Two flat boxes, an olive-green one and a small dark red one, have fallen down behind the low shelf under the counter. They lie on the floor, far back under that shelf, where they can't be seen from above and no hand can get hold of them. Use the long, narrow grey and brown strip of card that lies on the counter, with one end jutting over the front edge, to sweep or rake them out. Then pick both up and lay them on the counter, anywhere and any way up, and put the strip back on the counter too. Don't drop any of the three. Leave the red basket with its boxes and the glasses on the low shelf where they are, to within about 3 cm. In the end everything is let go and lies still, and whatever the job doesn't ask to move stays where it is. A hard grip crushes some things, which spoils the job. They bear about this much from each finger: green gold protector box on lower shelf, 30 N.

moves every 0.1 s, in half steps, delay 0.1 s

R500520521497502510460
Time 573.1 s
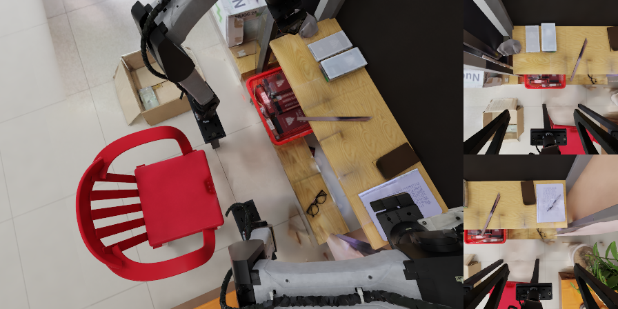C578 R587619238547585523535506407093 L537620369547586521537502407093

R499542544495504517460
R498560560492506525476
R500552542493510521500
R499550535490516518500
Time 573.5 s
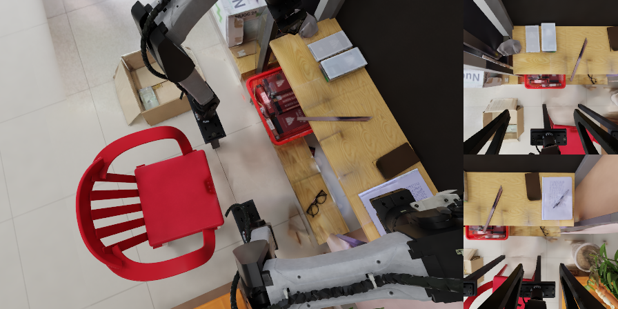C578 R586626246538590522537506407051 L537620369547586521537502407093

R496550539487516515500
R494560555483514516500
R499548537486514512500
R502548534485518508500
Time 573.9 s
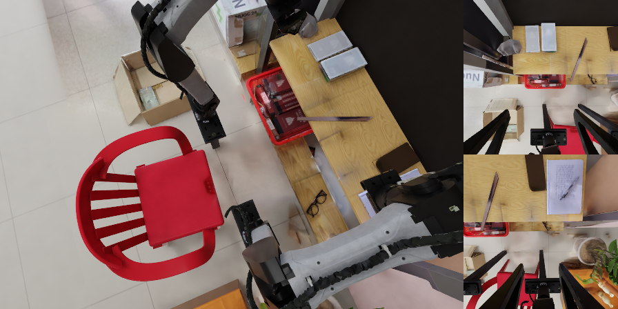C578 R585634255530594514535503406051 L537620369547586521537502407093

R500546540482518503500
R497556551479518502500
R500546540483514501500
R501548536482516497500
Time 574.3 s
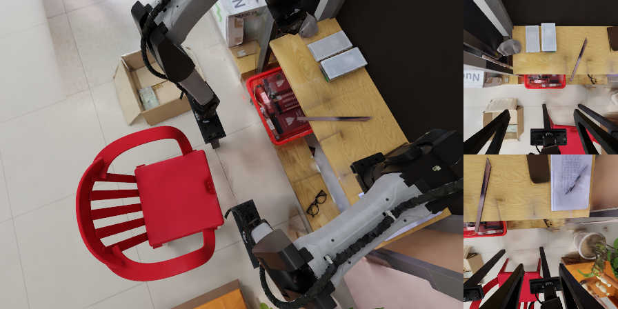C578 R583641264528596505532496405051 L537620369547586521537502407093

R501546538482518490500
R497554549476516488500
R498544539482514490500
R501544536481516486500
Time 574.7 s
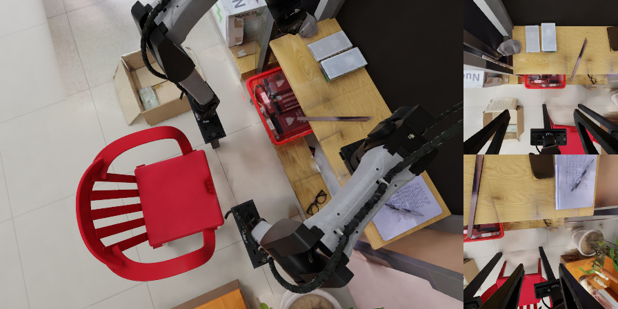C578 R582649272530595496529487405051 L537620369547586521537502407093

R499544537483516480500
R496552547480516475500
R495544536483512480500
R499542535484514476500
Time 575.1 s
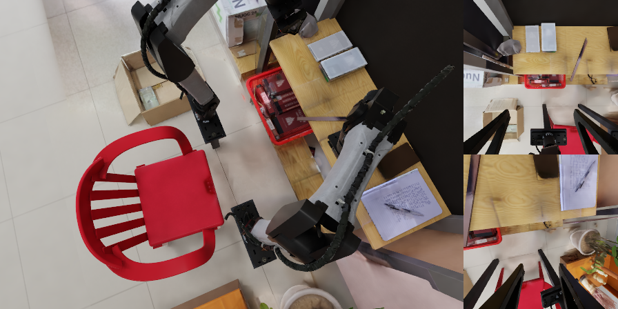C578 R580657281536592488525478406051 L537620369547586521537502407093

R499540537487514469500
R496548547484514464500
R496538534488510471500
R498536535491510468500
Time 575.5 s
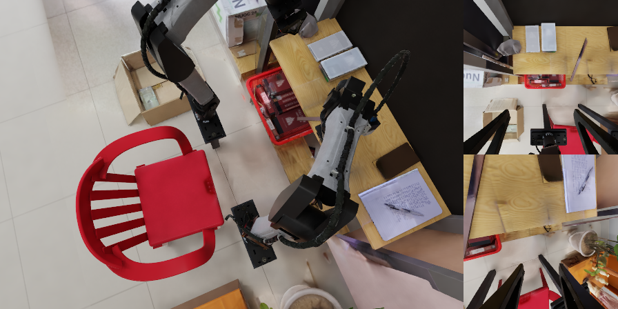C578 R577665289547587482520470407051 L537620369547586521537502407093

R497534537495510461500
R496536539493510460500
R487546548495506456500
R488546551500506452500
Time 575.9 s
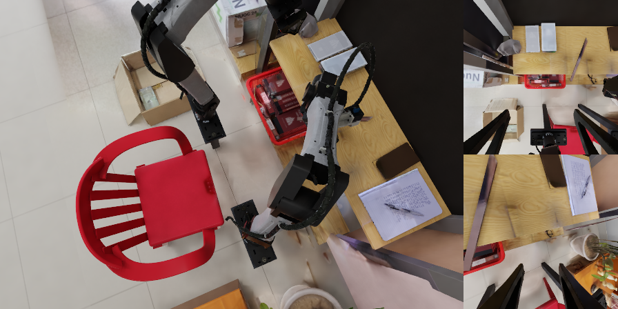C578 R575671297558579480513467407051 L537620369547586521537502407093

R494532538503506457500
R493530542508506452500
R492532546512506449500
R496524534507504456500
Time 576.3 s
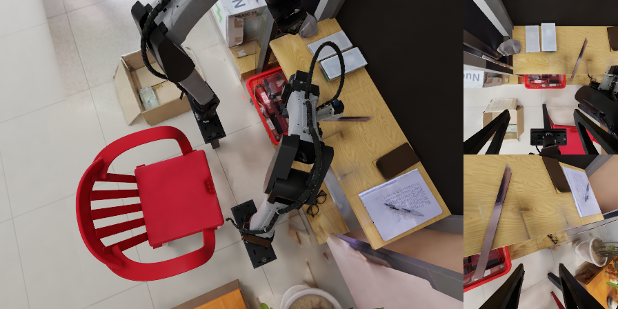C578 R571678305572567483506469405051 L537620369547586521537502407093

R489528536512502455500
R488524540517502451500
R481528547523500446500
R474534549525498447500
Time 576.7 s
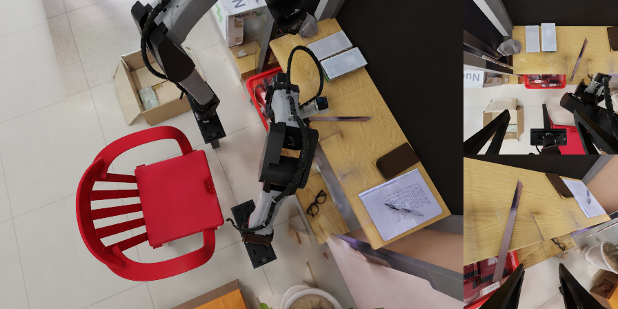C578 R567685313583554488502476403051 L537620369547586521537502407093

R486520533521498458500
R491510529523500461500
R494504525522500463500
R490508524519498464500
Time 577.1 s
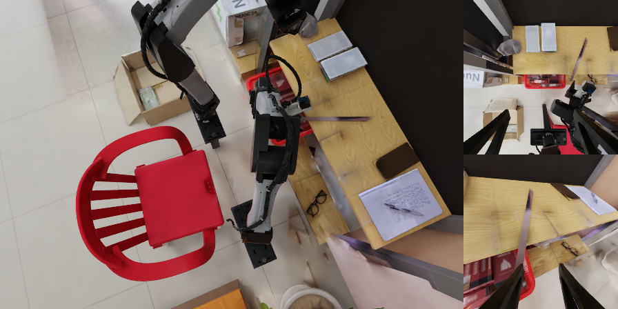C578 R564690318591542495500487401051 L537620369547586521537502407093

R490506520515498471500
R490500520514498475500
R493496517513498477500
R495498515512498476500
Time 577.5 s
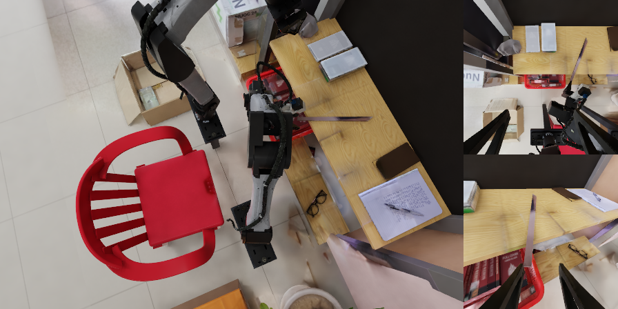C578 R562692322594534499501495400051 L537620369547586521537502407093

R493500515511498478500
R491500514511498478500
R491500514508498480500
R491498514508498480500
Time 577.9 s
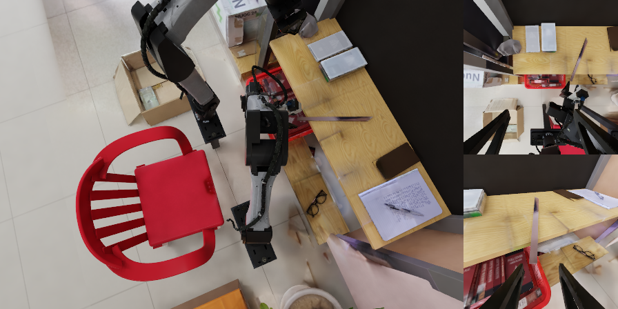C578 R560694323596529501501501400051 L537620369547586521537502407093

R495494509505498483500
R499492504503498484500
R502490501500498487500
R501492498497498489500
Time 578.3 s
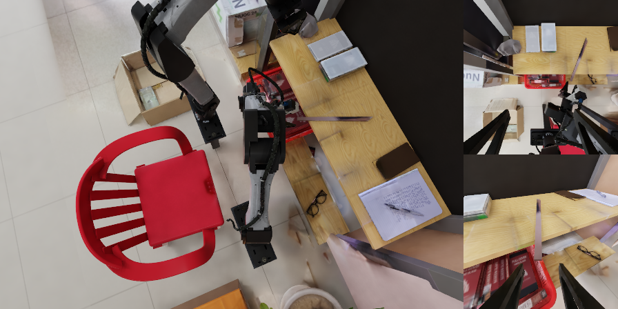C578 R560694325596526503502506400051 L537620369547586521537502407093

R501494496495498488500
R500494494493498489500
R500496494492498491500
R498500493494500494500
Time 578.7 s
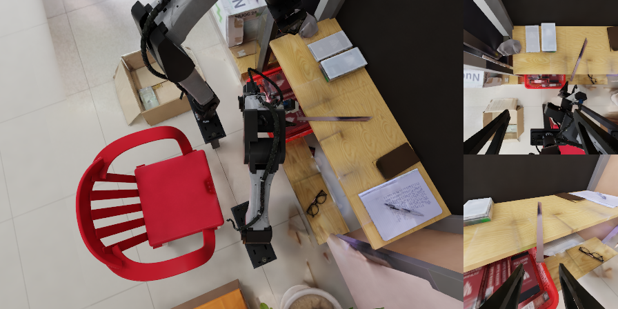C578 R560693326597523504502506400051 L537620369547586521537502407093

R500504494493500496500
R500504494
hold
R499496502
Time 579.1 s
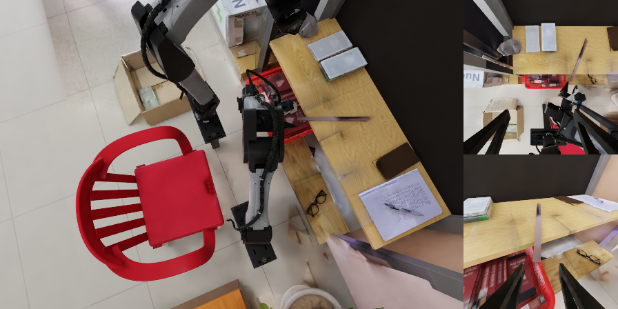C578 R560694324598521503503502400051 L537620369547586521537502407093

R501496504
R501496504
R501496504
R501496504
R501498504
hold
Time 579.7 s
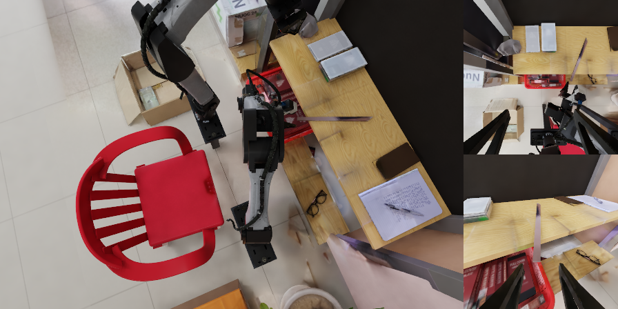C578 R560694324598521503503502400051 L537620369547586521537502407093

hold
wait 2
R510512503
R521524507502498501500
R519524506
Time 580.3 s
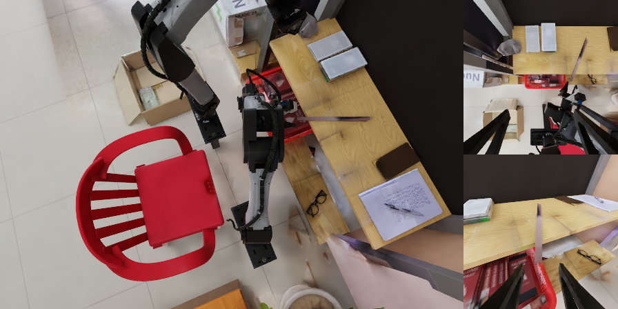C578 R560694326598521504503505400051 L537620369547586521537502407093

R524528503
R528526504
R529528503
R521526498
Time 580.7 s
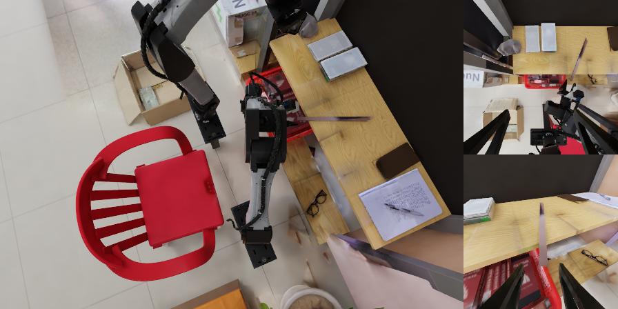C578 R563696327598521505504506400051 L537620369547586521537502407093

R518522495496498501500
R518520495493496502500
R521518494493498502500
R524510497
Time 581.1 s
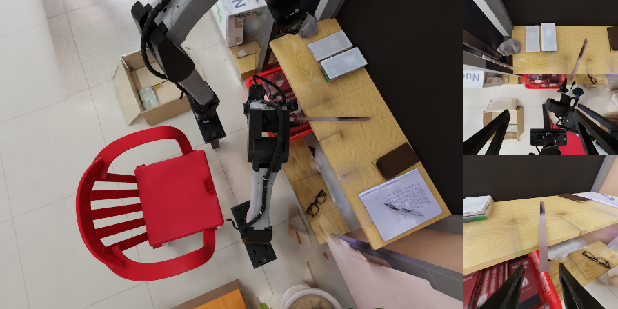C578 R565699326598521505505503400051 L537620369547586521537502407093

R523506501
R517508499
R511508499
R507506498
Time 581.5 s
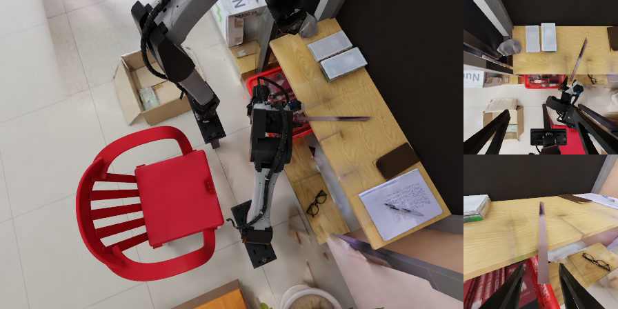C578 R568699327598520505504503400051 L537620369547586521537502407093

R505506497
R504508495
R504506495
R503504497
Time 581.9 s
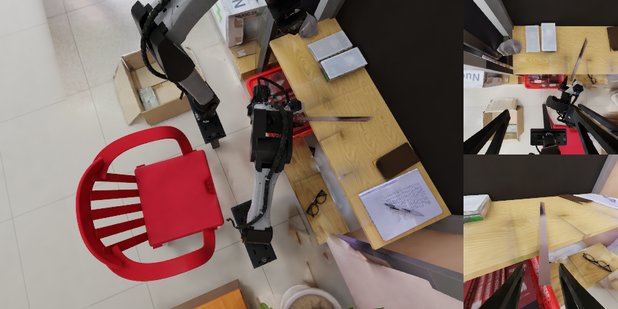C578 R568699326598520505504502400051 L537620369547586521537502407093

hold
hold
hold
hold
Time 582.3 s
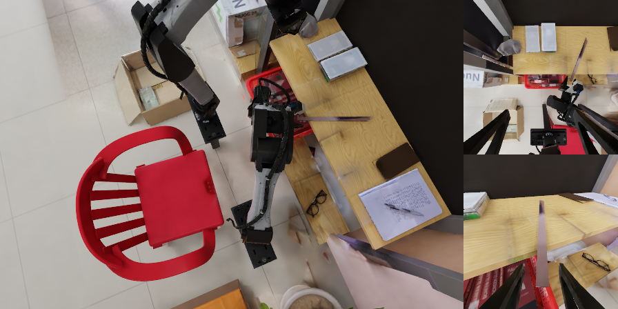C578 R569700326597522505505502400051 L537620369547586521537502407093

hold
R499496502
R501494503
R499494502
R499496502
R502496501
R502496501
R499496502
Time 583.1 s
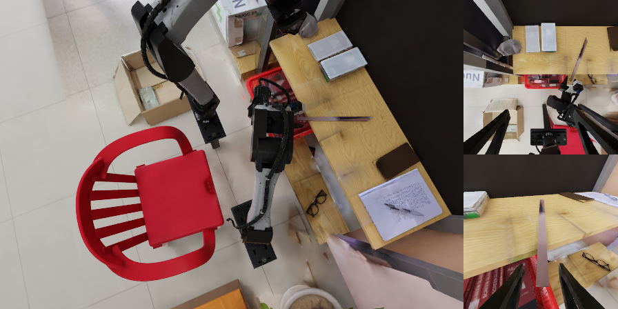C578 R569700326597522505505502400051 L537620369547586521537502407093

R500496500
R500496500
R500496500
hold
hold
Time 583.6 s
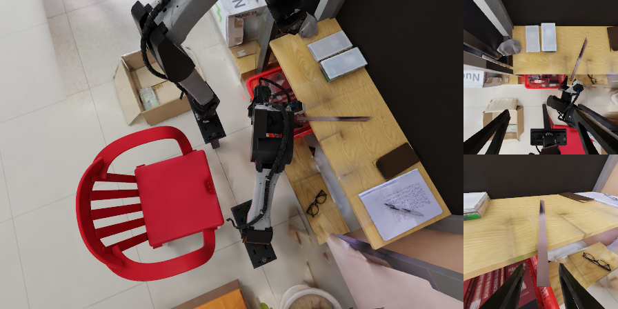C578 R569700326597522505505503400051 L537620369547586521537502407093

hold
hold
R501500498500500500460
R500500500500500500460
R500500500500500500469
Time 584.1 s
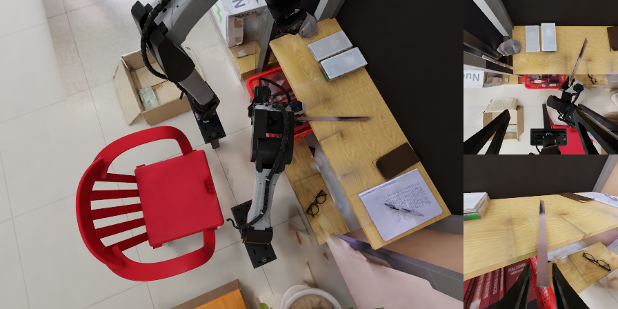C578 R569700326597522505505502400013 L537620369547586521537502407093

R501500503500500500487
R501500503500500500489
R499500502500500500489
R499500502503500499489
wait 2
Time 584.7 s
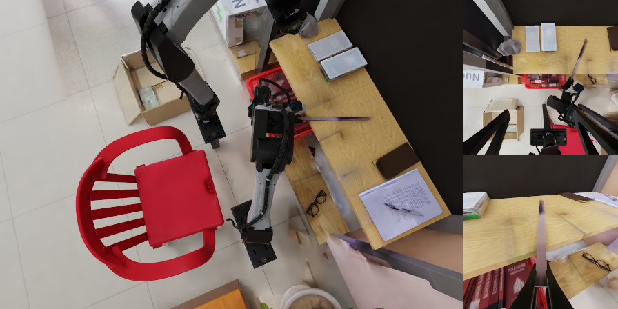C578 R569700326597522505505503400012 L537620369547586521537502407093

hold
hold
hold
R490478493495500494490
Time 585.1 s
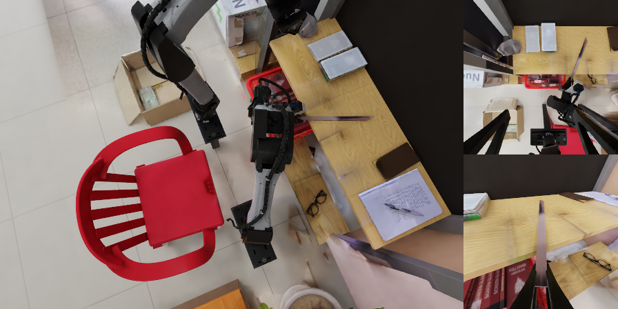C578 R569700326597522505505504400012 L537620369547586521537502407093

R481456486491498489490
R465446470477492487490
R452444460465488485490
R441450454454482486490
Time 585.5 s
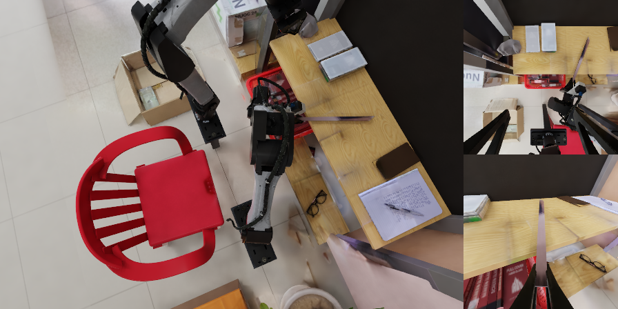C578 R566695323598520507507498400012 L537620369547586521537502407093

R440458450448480486490
R446464445446480485490
R447464448446480485490
R446464450447478483490
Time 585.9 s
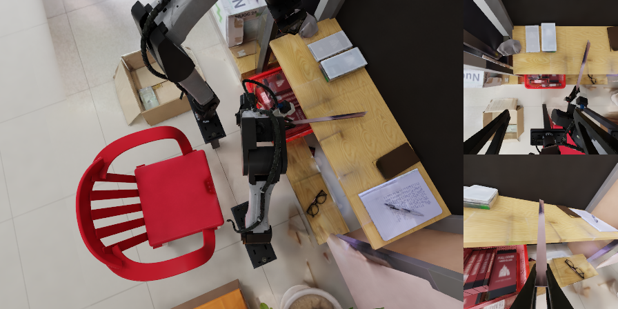C578 R556690316597519513518475405012 L537620369547586521537502407093

R445464449447476483490
R445464449447474482490
R443466453449472482490
R442466457450470480490
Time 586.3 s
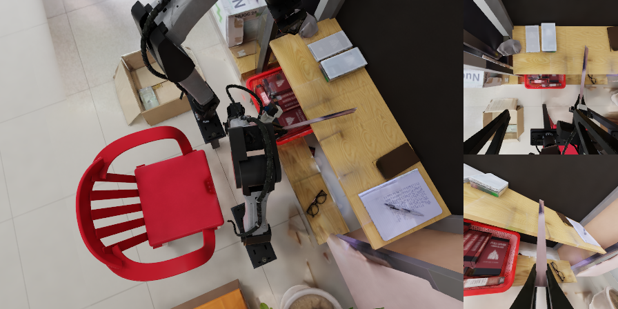C578 R547686309596519522529453417012 L537620369547586521537502407093

R440468458450470478490
R439472460453468475490
R439474460456468474490
R442476459456466472490
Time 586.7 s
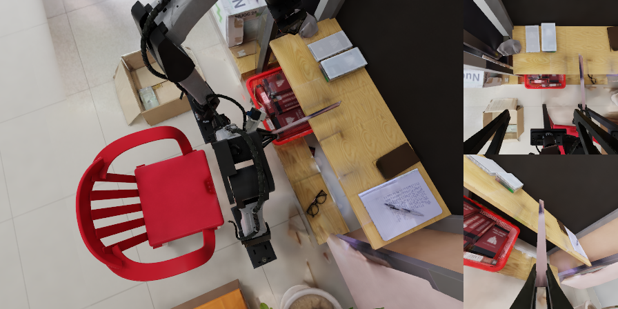C578 R536683303592518535538435434012 L537620369547586521537502407093

R444476464459466471490
R446478464462464467490
R446480464464464466490
R444484464464462466490
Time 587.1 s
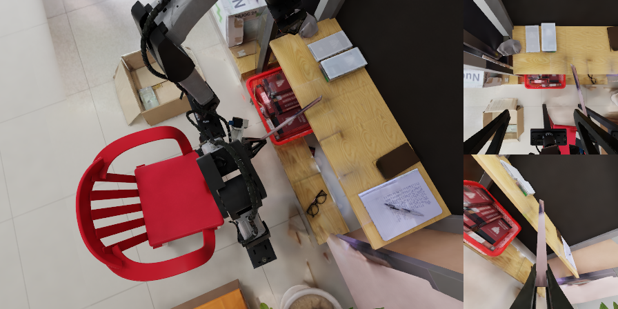C578 R527681297586516549541421454012 L537620369547586521537502407093

R444488464466462467490
R448494459466464468490
R450502457463466470490
R460518448457472476490
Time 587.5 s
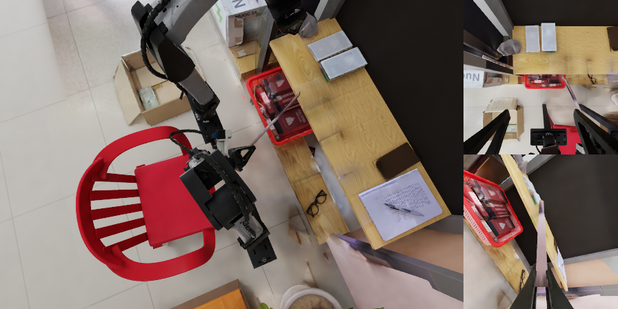C578 R517681291576515563538411475012 L537620369547586521537502407093

R469534438452480481490
R490550430447496490490
R508560427444510497490
R528566425443524501490
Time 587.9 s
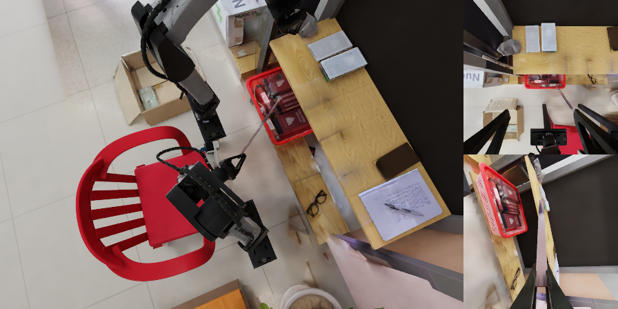C578 R511685284570525567538408494012 L537620369547586521537502407093

R536570423444532504490
R536570423446536506490
R536568425450538507490
R530568430452538512490
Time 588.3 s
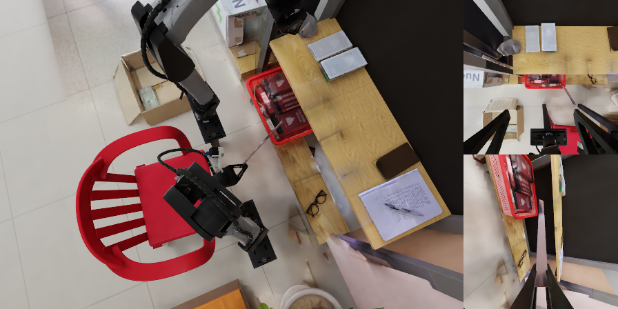C578 R514694276576543550546411506012 L537620369547586521537502407093

R525568432455540515490
R511578443461536524490
R498586451464534529490
R487596467470526535490
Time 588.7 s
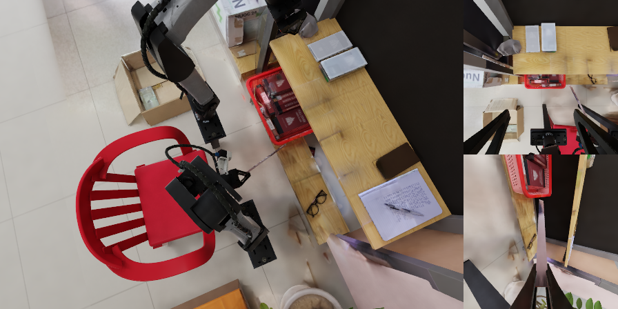C578 R516703270576558528558419509012 L537620369547586521537502407093

R479602479476520538490
R481584486482512532490
R485586495489508530490
R489590501494504527490
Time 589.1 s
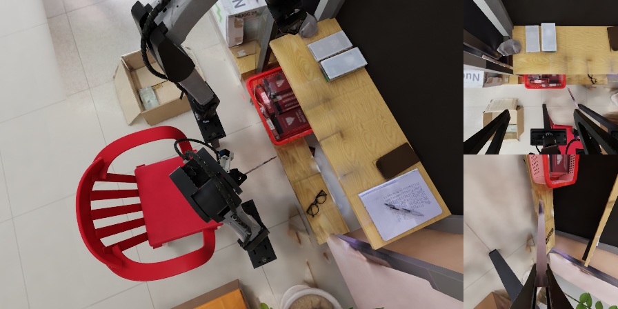C578 R512715270565573520574433507012 L537620369547586521537502407093

R494580500493504521490
R498584508500502521490
R497586518507502523490
R503572511505502518490
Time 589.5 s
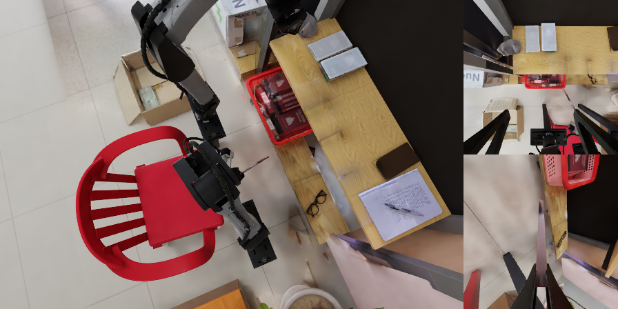C578 R511726274556580521581442503012 L537620369547586521537502407093

R505574518509500518490
R504576528515500519490
R508584534521500519490
R512584535523500520490
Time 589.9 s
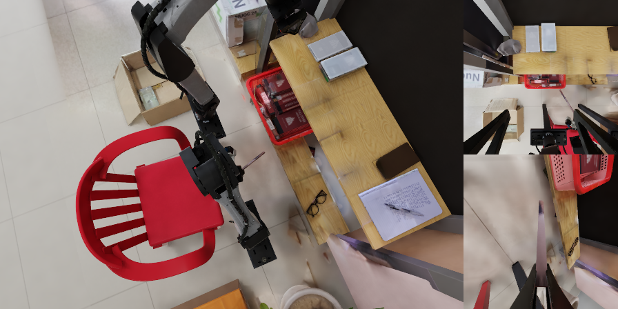C578 R513736278550582527586449496012 L537620369547586521537502407093

R510580541528498519490
R509576547532498518490
R508572549533496516490
R510568549535496515490
